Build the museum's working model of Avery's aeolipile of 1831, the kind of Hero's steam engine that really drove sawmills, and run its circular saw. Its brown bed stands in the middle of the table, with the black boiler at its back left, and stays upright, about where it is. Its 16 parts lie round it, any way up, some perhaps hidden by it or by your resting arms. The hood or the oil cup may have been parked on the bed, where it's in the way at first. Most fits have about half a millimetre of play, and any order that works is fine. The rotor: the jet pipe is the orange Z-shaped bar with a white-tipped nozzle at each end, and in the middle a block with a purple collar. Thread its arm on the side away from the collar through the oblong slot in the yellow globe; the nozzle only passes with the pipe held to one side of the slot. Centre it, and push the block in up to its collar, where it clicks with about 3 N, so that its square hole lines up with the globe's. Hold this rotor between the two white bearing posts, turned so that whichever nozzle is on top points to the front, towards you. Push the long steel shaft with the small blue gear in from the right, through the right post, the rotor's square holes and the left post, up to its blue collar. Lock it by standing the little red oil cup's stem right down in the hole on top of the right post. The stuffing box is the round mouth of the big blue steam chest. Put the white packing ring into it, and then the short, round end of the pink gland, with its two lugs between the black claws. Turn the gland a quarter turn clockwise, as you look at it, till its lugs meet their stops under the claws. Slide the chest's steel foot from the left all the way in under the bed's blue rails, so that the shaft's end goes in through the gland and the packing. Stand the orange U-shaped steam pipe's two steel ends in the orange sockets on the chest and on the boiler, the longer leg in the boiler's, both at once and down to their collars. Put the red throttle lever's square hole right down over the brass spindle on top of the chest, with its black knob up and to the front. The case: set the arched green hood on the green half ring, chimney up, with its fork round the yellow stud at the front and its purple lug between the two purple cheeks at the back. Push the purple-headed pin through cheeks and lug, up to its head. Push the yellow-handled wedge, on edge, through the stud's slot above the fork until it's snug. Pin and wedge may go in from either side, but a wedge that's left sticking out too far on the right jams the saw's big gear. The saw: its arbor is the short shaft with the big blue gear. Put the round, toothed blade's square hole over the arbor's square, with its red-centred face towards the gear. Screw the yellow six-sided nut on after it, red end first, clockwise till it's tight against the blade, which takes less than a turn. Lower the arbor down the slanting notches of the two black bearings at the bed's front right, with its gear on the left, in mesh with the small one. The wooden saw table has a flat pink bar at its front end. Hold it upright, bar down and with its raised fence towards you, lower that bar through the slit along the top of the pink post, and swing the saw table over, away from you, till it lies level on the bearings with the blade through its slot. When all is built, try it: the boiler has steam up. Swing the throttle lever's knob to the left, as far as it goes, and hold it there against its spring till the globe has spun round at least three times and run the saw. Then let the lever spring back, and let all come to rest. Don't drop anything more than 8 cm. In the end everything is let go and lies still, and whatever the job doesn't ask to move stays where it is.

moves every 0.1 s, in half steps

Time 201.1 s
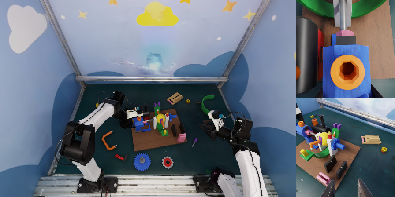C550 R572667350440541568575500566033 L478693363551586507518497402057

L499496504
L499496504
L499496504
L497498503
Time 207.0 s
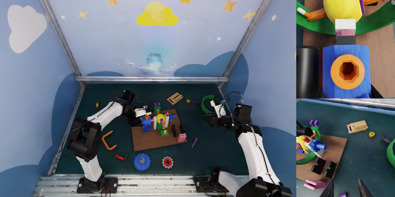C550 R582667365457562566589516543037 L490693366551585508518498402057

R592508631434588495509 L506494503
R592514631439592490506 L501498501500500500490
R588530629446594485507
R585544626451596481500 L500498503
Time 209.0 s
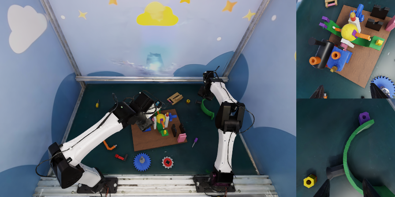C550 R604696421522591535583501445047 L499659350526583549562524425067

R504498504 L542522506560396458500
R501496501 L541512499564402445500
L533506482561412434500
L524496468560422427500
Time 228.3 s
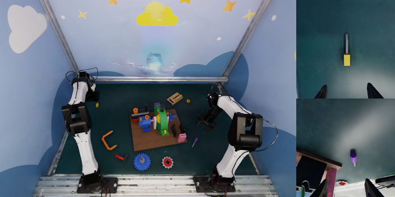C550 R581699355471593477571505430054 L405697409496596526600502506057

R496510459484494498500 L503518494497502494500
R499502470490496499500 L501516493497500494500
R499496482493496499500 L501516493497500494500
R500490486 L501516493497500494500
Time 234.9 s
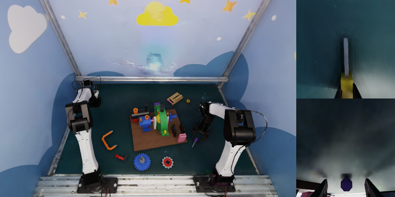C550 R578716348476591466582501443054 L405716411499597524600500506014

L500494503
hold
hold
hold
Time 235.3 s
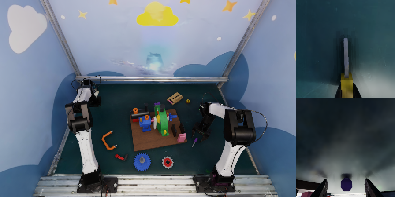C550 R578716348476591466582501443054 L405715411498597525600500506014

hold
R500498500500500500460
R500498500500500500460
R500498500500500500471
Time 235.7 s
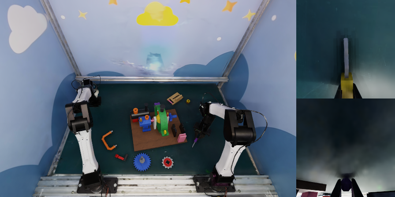C550 R578716348476591466582501443015 L405715411499597525600500506014

R500498500500500500491
R500498500500500500492
R500498500500500500493
R500498500500500500493
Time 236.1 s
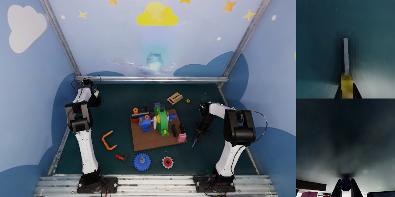C550 R578716348476591466582501443014 L405715411499597525600500506014

hold
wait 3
R500488492497500500490 L501496493497500500490
R500478483492500500490 L501490487496500499490
R499452482492502500490 L511470483494504497490
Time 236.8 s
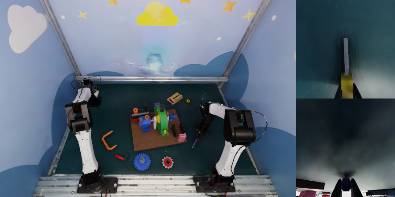C550 R578715346476590464582499443014 L405715411499597523600500506014

R499428484492502500490 L519448482496506499490
R494394503500506500490 L541422476499516499490
R490370515506510500490 L564402471503524500490
R478360552521520502490 L594386453507536501490
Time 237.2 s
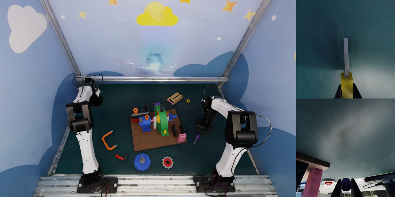C550 R578702349476591465582500442014 L411709408500598521600500500014

R468362579531528503490 L615382437508544500490
R448374601537542509490 L626398412504550499490
R434384616538552516490 L628416402503552497490
R419400631539560526490 L620436385500554497490
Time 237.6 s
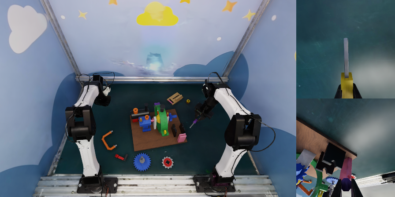C550 R571683366470595489571514431014 L431694396505597523597501477014

R409414646541564533490 L613444375500554497490
R397428661539564543490 L604452366500556497490
R390436670539562548490 L599458361501556496490
R390452670538556553490 L591470354501558496490
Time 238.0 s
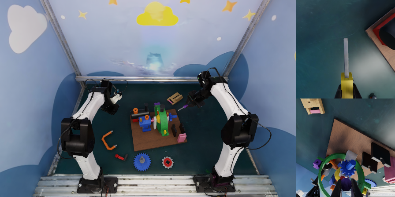C550 R557673386457589515547536419014 L448687376511597520588501452014

R391460666538550555490 L587480346501560496490
R409498641535540550490 L582494344501562496490
R424530617529532544490 L577502345501564496490
R444570566513522530490 L583508359500568494490
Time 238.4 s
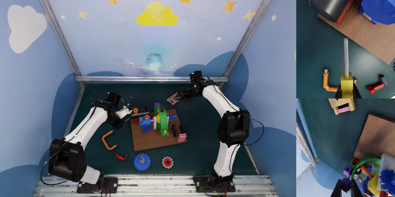C550 R544679400446578531524550417014 L461686353517597517568501427014

R456586532503514520490 L590510375500570494490
R460562517503508514490 L611510413500568494490
R462536512506506511490 L623510443500564494490
R466502520510504510490 L633506481499552496490
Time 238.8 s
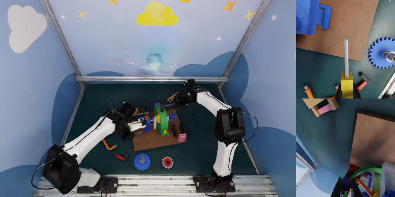C550 R539692398445579528519545413014 L479687339522597509538500408014

R473490524513504510490 L639502512500542494490
R483488525511504509490 L623498528501530493490
R490488524511504506490 L602498523501522493490
R493490521510504507490 L564498510500514494490
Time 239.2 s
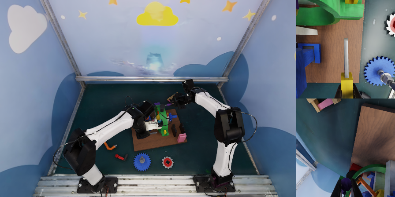C550 R537691399444578529518546413014 L498689342523597505522500403014

R493490521511502506490 L540498503500508494490
R493492521510502504490 L520498497500504494490
R493492521510502504490 L510496496
R494492520508502506490 L509496497
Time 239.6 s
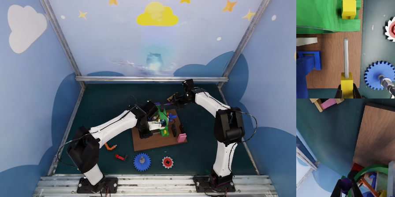C550 R537691400444576531517548414014 L501689343523597505520500402014

R496494516507502504490 L506496497
R497498508 L506496497
L506496497
L506496497
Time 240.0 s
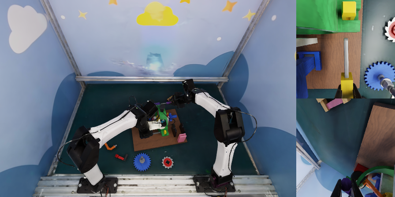C550 R536690402443575534516550415014 L501689343524597505520500402014

L506498497
L503498497
hold
hold
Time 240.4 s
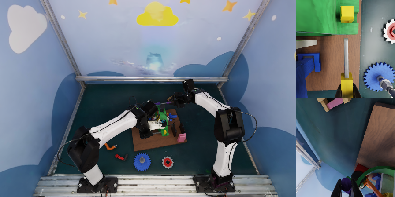C550 R536690402443575534516551415014 L502689343525597505520500402014

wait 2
R496502499
R487504496
R482504496
R484504496
R492502500
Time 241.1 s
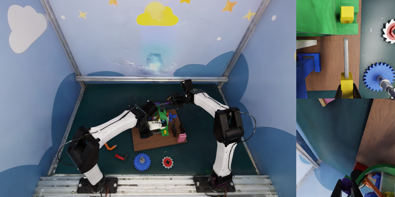C550 R534690401442575533516550415014 L502689343526597505520499402014

hold
hold
hold
hold
R500500503
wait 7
R499498501
R496498501
R490498499
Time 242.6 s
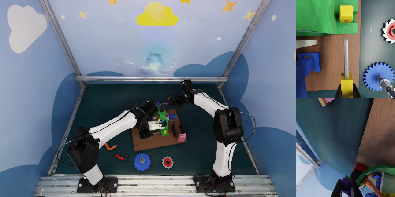C550 R534691401442575533516550415014 L502689342526597505520499402014

R486496497501498501490
R482496496500496503490
R477496494500494503490
R475496491500494503490
R469494491500494503490
R465494490501494504490
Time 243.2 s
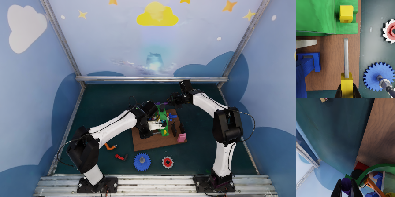C550 R531690400442574533516551415014 L502689342526597505520499402014

R473494493500494503490
R480494491
R480494491499496504490
R480492491499496504490
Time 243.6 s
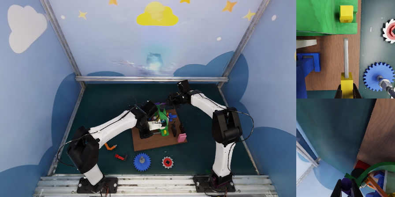C550 R529690400441574533517551416014 L502689342526597505520499402014

R477494491
R476494490
R477494491
R477494491
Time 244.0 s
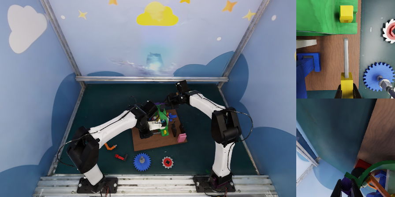C550 R526690400441574533517551416014 L502689342526597505520499402014

R476492490
R476492490
R476492490
R475492489
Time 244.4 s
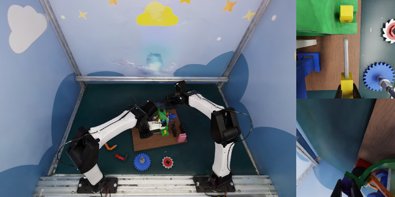C550 R525691399441574533516551416014 L502689342526597505520499402014

R473492487497494503490
R470492487497494503490
R470492487499494504490
R473492487499492504490
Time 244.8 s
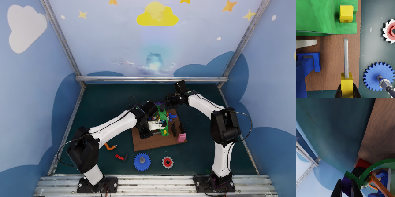C550 R525691399442574533516551415014 L502689342526597505520499402014

R472492488499492504490
R472492488499492504490
R472492488499492504490
R473492487499492504490
R472492488500492506490
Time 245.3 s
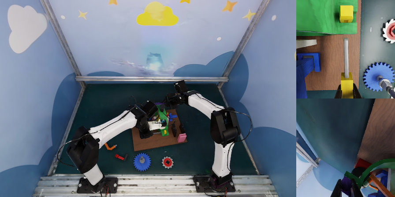C550 R525690399442574533516550415014 L502689342526597505520499402014

R473492487500492506490
R480494491500494503490
R487496496500496503490
R494498500501498501490
R501498501500500500490
R503498503
R506500503
R506500503500502500514
R506500503500502500512
R504500504500502500510
R507500504
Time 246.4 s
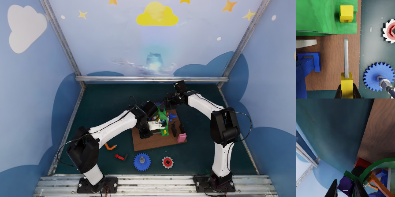C550 R524691399442575533516550415026 L502689342526597505520499402014

R508500506
R508498506
R508498506
R507498504
R508498503500500500500
R511498500500498500500
R524500504
R534500506
R531500503
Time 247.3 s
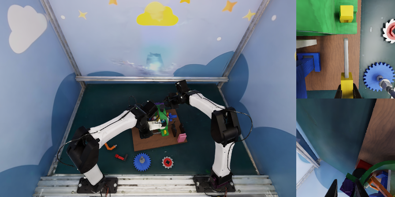C550 R528690401442574534515551415026 L501689343525597505520500402014

R527500499
R520502494
R518502493
R521502493
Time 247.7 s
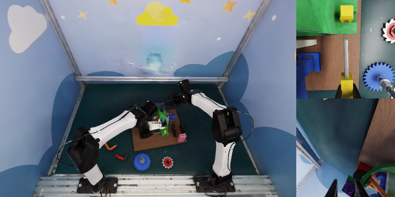C550 R531690402442574534515551415026 L501689343525597505520500402014

R518502493
R518502493
R517502492
R514500492499496499474
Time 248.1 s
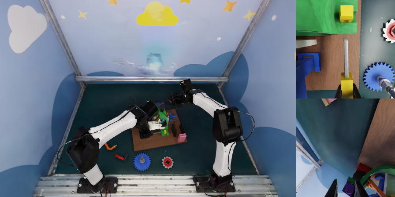C550 R533691402442574535515551415018 L501689343525597505520500402014

R509500492499496499474
R504500490499496499491
R503500489
R503500489
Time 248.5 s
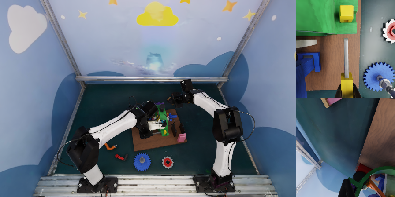C550 R534691402442574535515551415000 L501689343525597505520500402014

R503500489
R503500492
R503500492
R503498494
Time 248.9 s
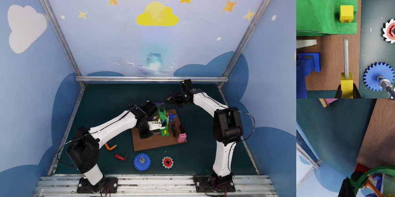C550 R534691401442575533517550415000 L501689343525597505520500402014

R503498497
R501496499
R500494500
R500494500
R500494500
R500494500
R500494500
R500494500
R500494500
R500494500
R499494501
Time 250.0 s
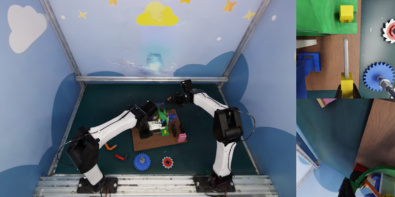C550 R534691401442575533517550415000 L501689343525597505520500402014

R499496501
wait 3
R494498500
R489498497
R483498497
R480498497
R475498497
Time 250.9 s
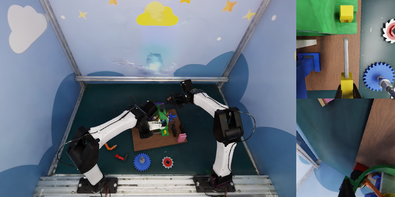C550 R533691401442575532516550415000 L501689342525597505520500402014

R472498497
R475498497500500500500
R477498500
R479496501
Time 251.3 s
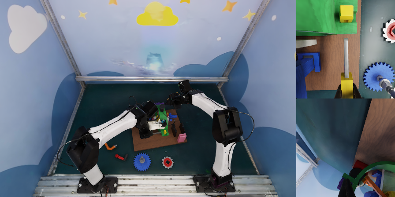C550 R530691399441575531517549415000 L501689342525597505520500402014

R482496501
R483496503
R486496506
R487496507
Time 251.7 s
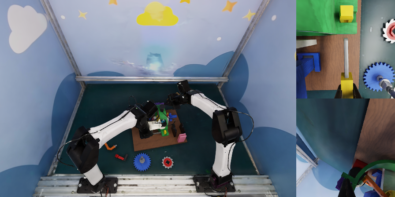C550 R529691399441575531517549414000 L501689342525597505520500402014

R487496507
R487496507
R490494507
R490494507
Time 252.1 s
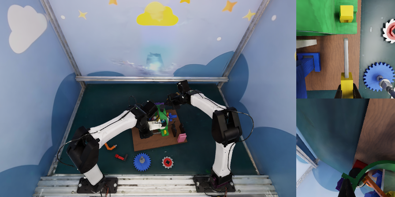C550 R529691399442575531517549414000 L501689342525597505520500402014

R490494507
R490494507
R491494506
R491496503
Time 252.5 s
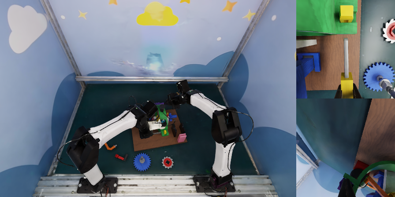C550 R529691399443575533516549415000 L501689342525597505520500402014

R493498501
R493500501
R493500501
R493500501
R493500501
R493502499
R493502499
R493502499
R494502500
R494502500
R494502500
R494502500
R503502500
R511502500
R523498497500496503500
R537492495500494503500
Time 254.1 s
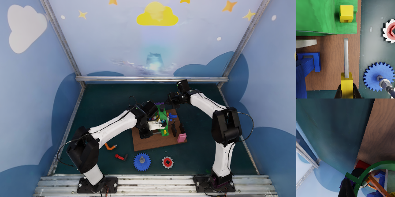C550 R529690400442574533516550415000 L501689342525597505520500402014

R550478482507486499500
R564468471516480493500
R572450448531468486514
R581438428545458481506
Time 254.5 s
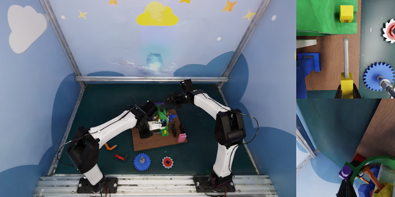C550 R531684396435569532527560424006 L501689342525597505520500402014

R583436410558450474506
R577442399565444469500
R571460390568440467515
R569474390570440465513
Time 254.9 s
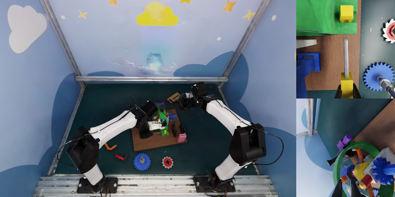C550 R537671382431563536549577460016 L501689342525597505520500402014

R567490389570442465521
R563498387571444464515
R559508389572446462519
R554514390574446464512
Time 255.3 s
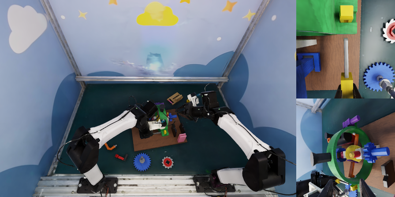C550 R542666365427557538564577509041 L501689342525597505520500402014

R552526393575448462511
R549536393575450462505
R546548393575452462500
R543554396575452462500
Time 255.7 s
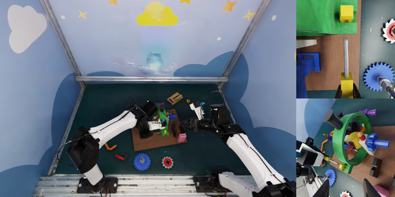C550 R546667348423550540564554554049 L501689342525597505520500402014

R540566398572454462500
R539576400570456462500
R537582413560466464500
R537582427550476468500
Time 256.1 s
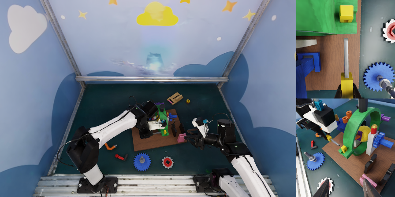C550 R550672334421544543554517582049 L501689342525597505520500402014

R531572446536484473500
R527564459524490479500
R519556473507496484500
R516548479497500489500
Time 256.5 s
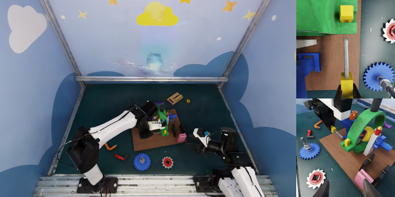C550 R552676330421541545548496588049 L501689342525597505520500402014

R514542486492504491500
R517540489487508493500
R516540490486508494500
R516540490486508494500
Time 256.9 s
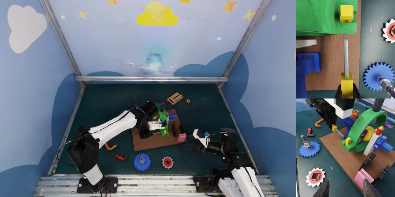C550 R552677329421542544547495588049 L501689342525597505520500402014

R513536490487508496500
R510526493490506496500
R507514496494506497500
R506508500497504497500
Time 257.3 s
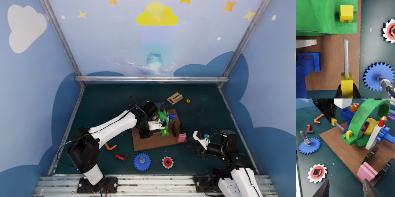C550 R553681328423545544549499587049 L501689342525597505520500402014

R504504501
R503502503
hold
hold
